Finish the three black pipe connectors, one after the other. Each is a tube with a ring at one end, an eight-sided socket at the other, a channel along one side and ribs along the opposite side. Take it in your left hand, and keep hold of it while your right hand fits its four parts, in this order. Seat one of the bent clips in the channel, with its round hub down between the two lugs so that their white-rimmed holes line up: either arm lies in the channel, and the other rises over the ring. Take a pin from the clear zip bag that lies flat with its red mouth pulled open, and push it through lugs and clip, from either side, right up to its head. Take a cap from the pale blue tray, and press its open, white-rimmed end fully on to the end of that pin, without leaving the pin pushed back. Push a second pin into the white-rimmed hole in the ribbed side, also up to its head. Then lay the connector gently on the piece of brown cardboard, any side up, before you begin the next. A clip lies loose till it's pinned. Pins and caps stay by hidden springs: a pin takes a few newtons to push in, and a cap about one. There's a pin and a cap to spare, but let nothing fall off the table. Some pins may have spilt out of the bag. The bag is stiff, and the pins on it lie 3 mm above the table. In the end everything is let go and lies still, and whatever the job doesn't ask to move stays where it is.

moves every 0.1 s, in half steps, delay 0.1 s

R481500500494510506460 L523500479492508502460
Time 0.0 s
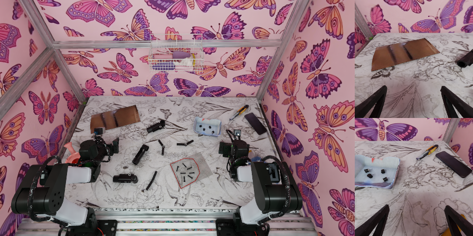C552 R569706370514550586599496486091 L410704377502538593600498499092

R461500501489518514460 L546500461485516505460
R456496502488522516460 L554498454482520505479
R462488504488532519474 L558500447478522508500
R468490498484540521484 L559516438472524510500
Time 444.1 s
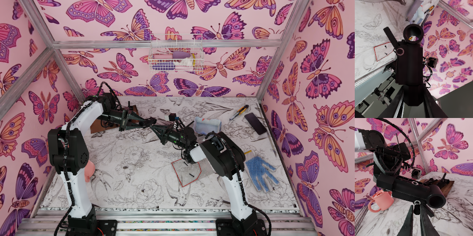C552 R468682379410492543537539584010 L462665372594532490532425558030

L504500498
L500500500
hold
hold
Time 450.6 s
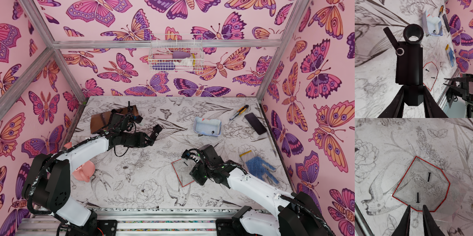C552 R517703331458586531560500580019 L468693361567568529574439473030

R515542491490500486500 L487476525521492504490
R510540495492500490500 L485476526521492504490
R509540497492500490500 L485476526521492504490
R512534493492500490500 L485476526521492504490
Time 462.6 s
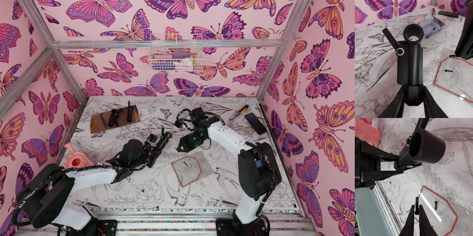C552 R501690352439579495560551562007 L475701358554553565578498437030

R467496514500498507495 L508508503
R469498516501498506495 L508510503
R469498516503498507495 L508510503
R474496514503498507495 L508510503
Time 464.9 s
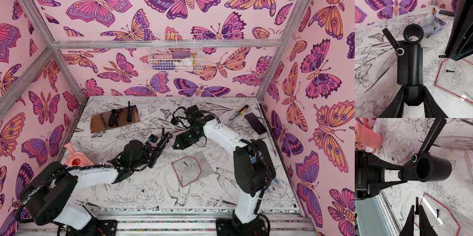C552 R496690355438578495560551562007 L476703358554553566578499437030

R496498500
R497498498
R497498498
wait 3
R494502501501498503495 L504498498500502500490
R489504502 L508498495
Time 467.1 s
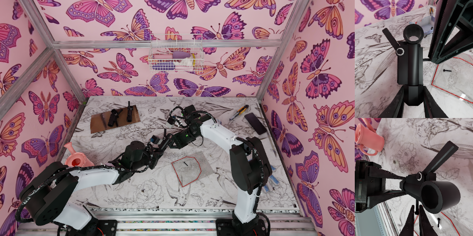C552 R492691357435576495556552564007 L477703357555553565576499436030

R504506498
R504506498
R502506497
R502506497
R502506497
R504506498
R504506498
R502506497
R502506497 L501496503
R502510497 L500498500
R502514494497498498495 L500500500
R502512494
R502512494
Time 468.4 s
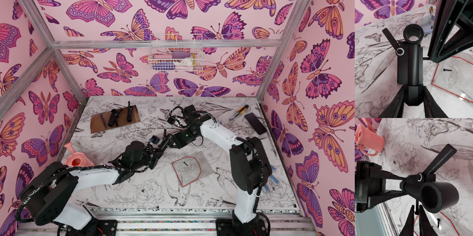C552 R492691357435576496556552565007 L477703357555553564576499436030

R502508494 L501500498
R502504494
R502504494 L502500497500502500490
R502504494 L505500496
R502504494 L504500498
R502504494 L502500497
R500504496 L502500497
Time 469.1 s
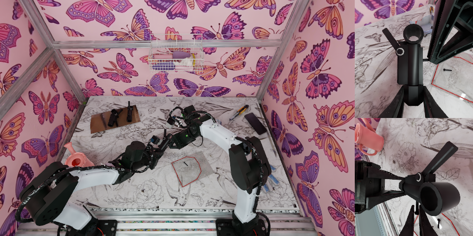C552 R492692357436576495556552564007 L477703356555553565577499436030

R502504497
R504502498
R504502498
R503502499
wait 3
L501500498
R504502500 L502500497
L505500496
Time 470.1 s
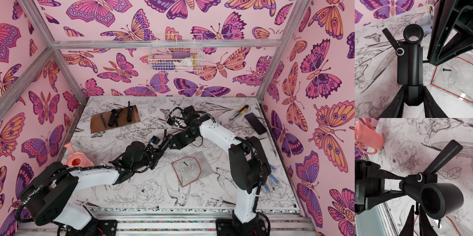C552 R492692357436577494556552564007 L478703356555553564576499435030

L506500494500502500490
L505500496
L504498498
hold
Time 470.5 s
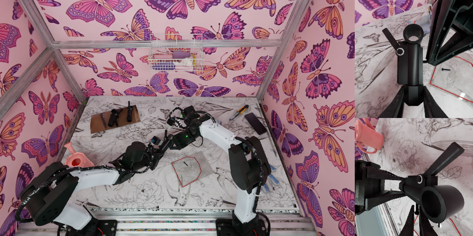C552 R492693356436577494556552564007 L478703356555553564576500435030

hold
hold
hold
hold
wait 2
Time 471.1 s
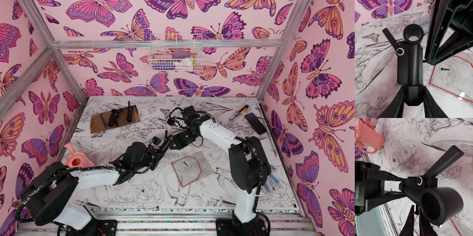C552 R492693356436577494556552564007 L479703355556554564576500434030

hold
R496496507504500500495 L512498489501508498490
R492492512508500503495 L524498477499514497490
R488488519511500505495 L532498468498520496490
R487484525515502507495 L540498459496526495490
R487484525515502507495 L539500461496526495490
R487484525515502507495 L540498459496526495490
R487484525515502507495 L540498459496526495490
R487484525515502507495 L540498459496526495490
R489488521511502505495 L532498468498520496490
R492490516509502504495 L525498476498516496490
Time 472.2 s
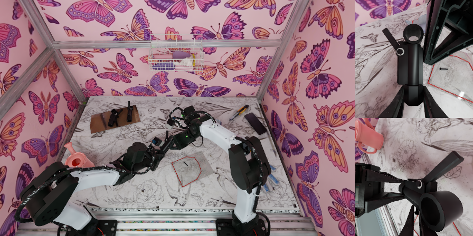C552 R492693356436577493556552564007 L479703355556554563575500434030

R493492515508500503495 L519498481499512497490
R495492511508500503495 L514498485499510497490
R496494509506500502495 L511498490499508497490
R497496508 L506498494499506497490
R500498504503500499495 L503498499501504498490
R501500503 L501496503501500498490
L500498500
L502498501
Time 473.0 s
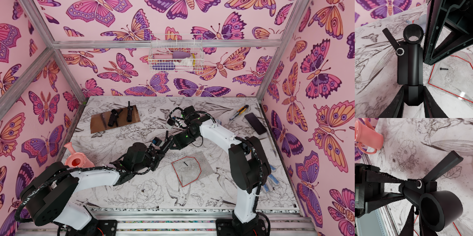C552 R492693356436577494556552564007 L479703355555554564575500434030

hold
hold
hold
R506504494498500496514 L495498504501498498490
R510508488494500494513 L488498511501494498490
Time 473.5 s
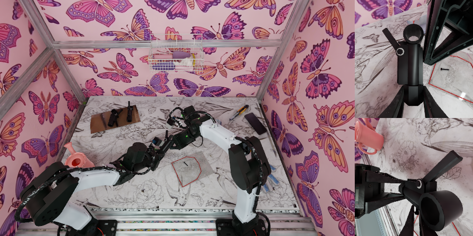C552 R492693357436576494556552564007 L479703355555553564576501435030

R510508488494500494510 L491498511
R512510489494502494500 L492496509
R511512490494502494500 L481496519501492498490
R509512489494502494500 L474496526501490498490
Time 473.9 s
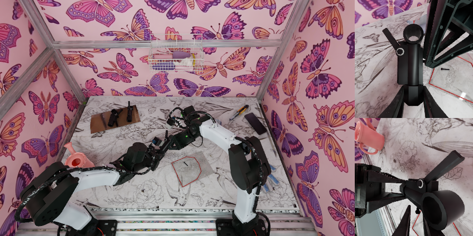C552 R491692356435576494556553564018 L479703355555554564576501435030

R509514489494502491500 L469496530501488498490
R511516486491502492500 L469496530503488499490
R512516481489502491500 L471496527503488499490
R509514482491500492500 L476496523503490499490
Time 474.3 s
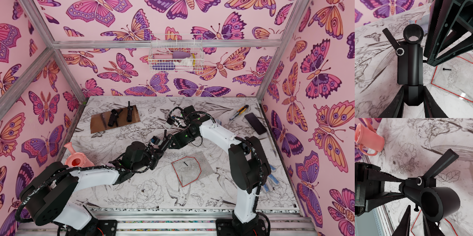C552 R491692358435576496555551566018 L477703356554554564577500436030

R506510487493500493500 L478496519503492499490
R505510489493500496500 L478498519501492498490
R506510487492500495500 L482498517503494499490
R507512485490500494500 L487498513502494501490
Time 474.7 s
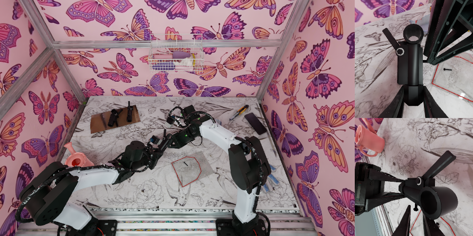C552 R490692359434575497555550567018 L477703357555554564576499436030

R509512482488500492500 L487498513502494501490
R510512480488500492500 L486498515502492501490
R510512480488500492500 L483498515503492502490
R510512480488500492500 L483498515503492502490
R510512480488500492500 L482498517503492502490
R510512480488500492500 L482498517503492502490
R509512482488500492500 L482498517502492501490
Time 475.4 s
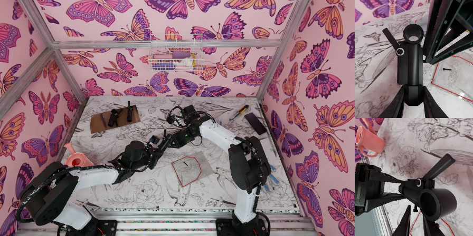C552 R490692359434575498555550567018 L477703356555554564576498435030

R508512484490500494500 L483498515502492501490
R505510489493500496500 L483498515502492501490
R503508492495500497500 L483498515503492502490
R503508492495500497500 L482498517503490502490
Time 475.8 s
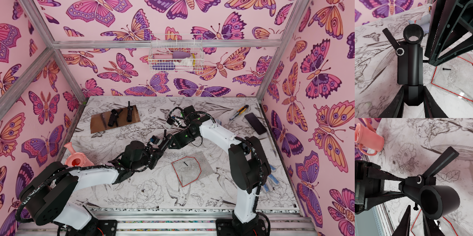C552 R491692357435576496556551565018 L477703356556554563576498435030

R503506492495500497500 L482498517503490502490
R503508492495500497500 L482498517502490501490
R503508492496500495500 L481498519502490501490
R503508492495500497500 L481498519503490502490
R503506492495500497500 L482498517503490502490
R504506493495500497500 L482498517502490501490
R504506493495500497500 L481498519502490501490
R503506492495500497500 L481498519503490502490
R505510489493500496500 L474498522502488501490
R504514486492500495500 L468498527503486502490
R505516484490500494500 L467498529502486501490
R505516484490500494500 L468498527502486501490
R506514487492500495500 L473498523503488502490
R504512491493500496500 L483498515503492502490
R502508494 L488498511503492502490
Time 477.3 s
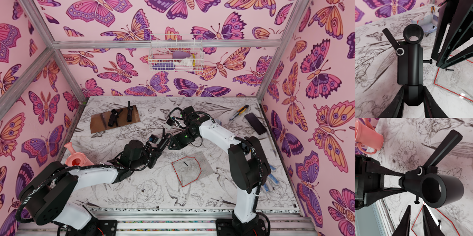C552 R491693357436577494556552565018 L476703358555554564577498436030

R500506496497500498500 L493498507502494501490
R501504498 L494498506502494501490
R500504500 L493498507502494501490
R500504500 L488498511502492501490
R501504498 L484498514502492501490
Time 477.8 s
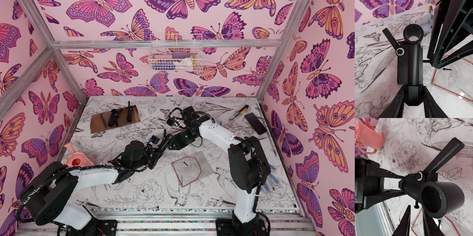C552 R491693357436577494556552565018 L477703356556554563576498435030

R501502498 L483498515502492501490
R500502500 L483498515502492501490
L483498515503490502490
L483498515503490502490
L483498515503490502490
L483498515503490502490
L483498515503490502490
R500502496 L482498517503490502490
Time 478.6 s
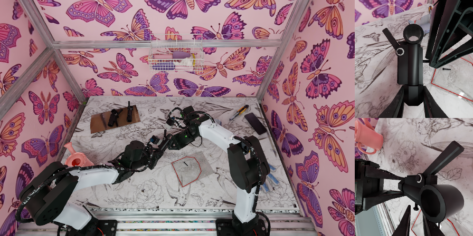C552 R491693357436577494556552565018 L477703356556554563576498435030

R500502496 L483498515502492501490
L487498513502494501490
L488498511502494501490
L488498511502494501490
L488498511502494501490
L488498511502494501490
L488498511502494501490
L491498511
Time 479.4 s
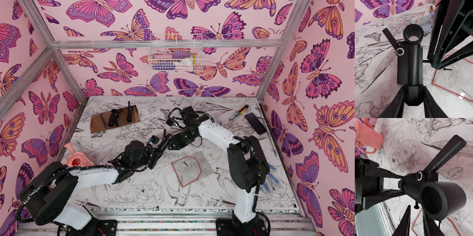C552 R491693356437577493556552564018 L477703357555554564576499435030

L494498506
L498498503
hold
hold
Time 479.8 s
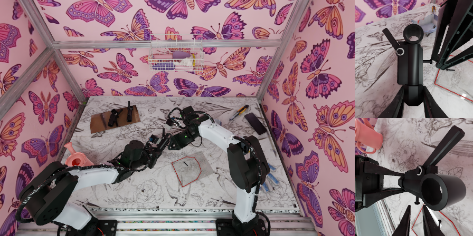C552 R491693356437577493556552564018 L476703358554554565577499437030

hold
R501500498502500501482
R501502498502500501482
R501502498500500500495 L508498495501502498490
L514498490501504498490
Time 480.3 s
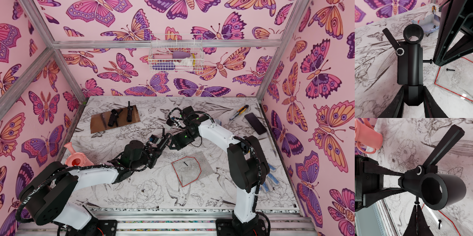C552 R491694356437577493556552564000 L476703358553554565577500437030

L519498486501506498490
L520498484501506498490
R499500502 L520498484500508500490
R498498503503500502500 L518500483499508497490
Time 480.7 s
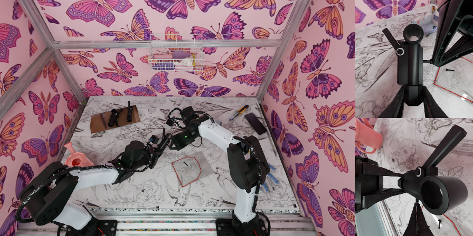C552 R491694356437577493557552564000 L476703357553553566577500437030

R495494508507500504500 L528500475498514496490
R491490513508500505500 L536500466496520495490
R487486520512500508500 L545500455494526494490
R483480527517500511500 L553500446494532494490
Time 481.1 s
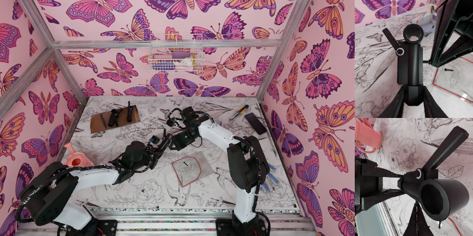C552 R491694356437577493557552564000 L477703357554553565577501436030

R483480527517500511500 L552500448494532494490
R483480527517500511500 L552500448494530494490
R483478527517498511500 L551500447494530494490
R484480525515498510500 L549500450494528494490
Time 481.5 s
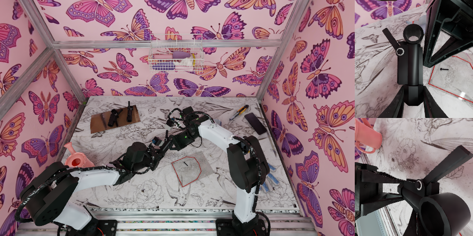C552 R491694356437577493557552564000 L479703355556553564575500434030

R484478528517500511500 L551500447494530494490
R484478528517500511500 L553500444494532494490
R484478528517500511500 L552500445494532494490
R484478528517500511500 L552498445494532494490
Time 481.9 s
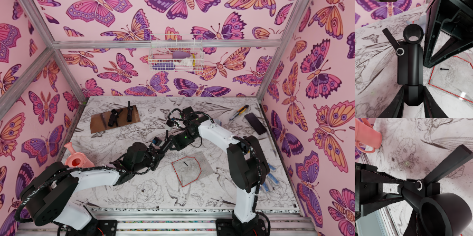C552 R491694356437578492557552563000 L479703355556553564575501434030

R487482525513500509500 L539498458494524494490
R490484520512500508500 L529498469496520495490
R492486516510500506500 L522498476496516495490
R492488516510500506500 L522498476496516495490
R494488513508500505500 L517500480496512495490
R496492509505500503500 L514500485498510496490
R498492506 L510500488498508496490
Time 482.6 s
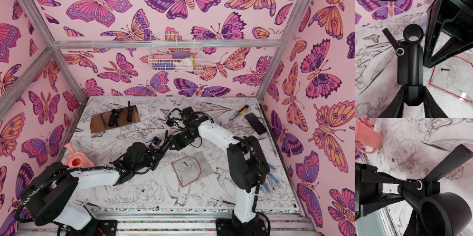C552 R491694356437577493557552564000 L479703355555553564576501435030

R501494503 L508500491497506498490
R502496501500500500500 L504502493497504498490
R504498498 L502502497497502498490
R506498494 L499502497
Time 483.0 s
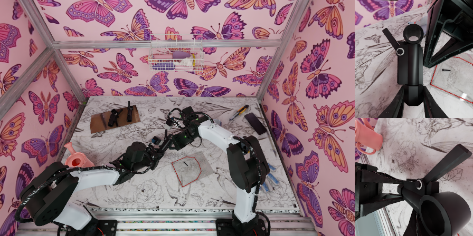C552 R490694357436577494556551565000 L478703356555553565576501435030

R506500494 L503502495
R506500494 L504502493
R508500491 L505502492
R508500491 L507502493
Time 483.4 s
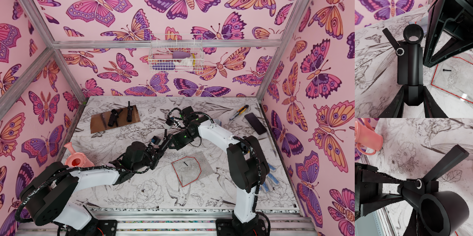C552 R490694357436577495556551565000 L478703356555553565576501435030

R508500491 L507502493
R508500491 L508502491
R508500491 L507502493
R508500491 L507502493
R508500491 L507502493
R508502491 L508502491
R508500491 L508502491
R508502491 L507502493
R506500490 L507502493
R502496497498500499500 L516502482497510498490
R498492503503500502500 L528504471495518497490
R496488509507500504500 L538504460493524496490
R492484516508500505500 L547504449492530495490
R492484516508500505500 L547504449492530495490
R492484516510500506500 L547504449493530496490
R491482518510500506500 L547502449494530494490
R490482520510500506500 L546502451494530494490
R490482520512500508500 L546502451494530494490
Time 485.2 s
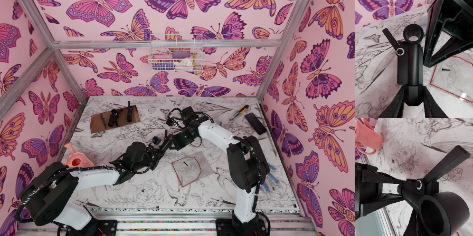C552 R491694357436577494556552565000 L478703356555553564576501435030

R492484516510500506500 L538502460494524494490
R494486513508500505500 L531502467496520495490
R495488511507500504500 L526500471496518495490
R497490508505500503500 L522502476495514497490
R498492506 L518502479497512498490
R500494504503500502500 L515502484497510498490
R501494503502500501500 L510500488497508498490
R502496501 L507500493497506498490
R502496501 L508500491497506498490
R502496501 L508500491497506498490
R502496501 L509500489497506498490
R502496501 L509500489497506498490
R500496500 L509502489497506498490
R500496500 L509500489497506498490
R500496500 L509500489497506498490
R500496500 L508500491498506499490
L508502491498506499490
L508502491497506498490
L508502491497506498490
L508502491497506498490
L509500489498506499490
R522498481 L509502489498506499490
R538500463 L508502491
R547500452 L506502494
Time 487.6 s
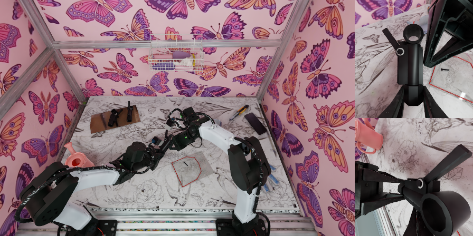C552 R492694355436577495556551565000 L479703355556553564575500434030

R535498468 L503502495
R526502474 L503502495
R522508474 L502502497
R525512469494496498500 L502502497
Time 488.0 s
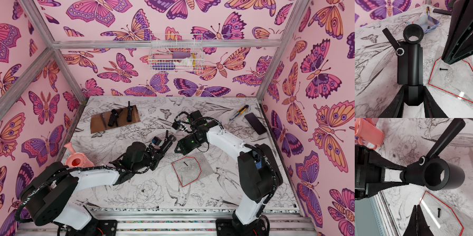C552 R498692350436577497557550566000 L479703355557553563575499433030

R521508471494496498500 L502502497
R516506475493496500500 L502502497
R516506472493498500500 L502502497
R516508472491498499500
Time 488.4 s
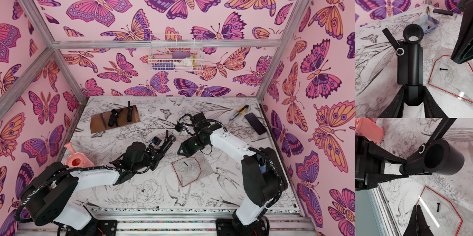C552 R501692348436577498556549567000 L479703355557553563574499433030

R517508473491498499500 L502502497
R512506477491498499500
R512510477491498499500
R511510476489498498500
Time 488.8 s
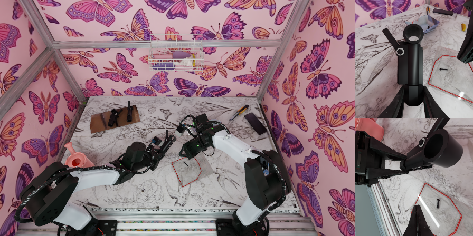C552 R503692347436577498556549567000 L479703355557553563574499433030

R509510479489498498500
R506508483491498499500
R505508482491498499500
R505508482491498499500
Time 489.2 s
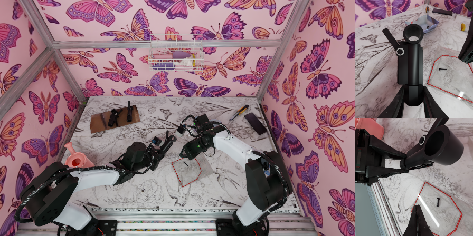C552 R503692346436577498556549567000 L480703355557553563574499433030

R504508483491498499500
R504508483489498498500
R504510486489498498500
R504510486491498499500
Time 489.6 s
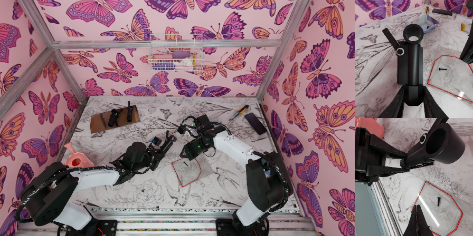C552 R504692345436577498556549567000 L480703355557553563574499433030

R503508488491498499500
R502508489491498499500
R502508489491498499500
R502508489491498499500
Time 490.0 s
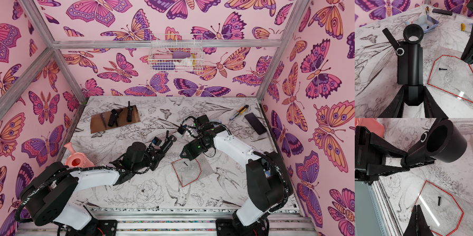C552 R504692345436577497556549567000 L480703355557553563574499433030

R502508489493500500500
R503508492493500500500
R503508492493500500500
R502506494494500498500
R500506493494500498500
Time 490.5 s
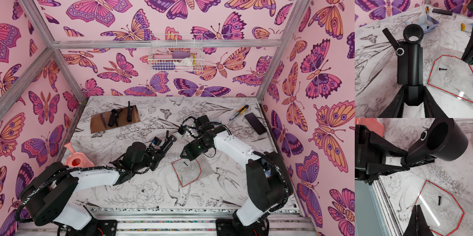C552 R504692345436577497556550566000 L480703355557553563574499433030

R500506493494498498500
R502506494494500498500
R502506494494500498500
R500506493494500498500
R500506493494500498500
R502506494494500498500
R502506494494500498500
R502506494494500498500
R500506493494500498500 L472500513496494502490
R502506494494500498500 L445498526494486506490
R500506493494500498500 L423496539493482507490
R502506494494500498500 L436492533495484504490
R502506494494500498500 L440490530495486504490
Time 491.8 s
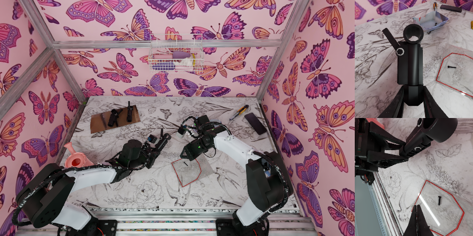C552 R504692345436577497556550566000 L472704358551556565579500438030

R502506494494500498500 L439488532494486506490
R500506493494500498500 L427484539493484507490
R500506493494500498500 L441482536497486505490
R502506494494500498500 L442484532495486504490
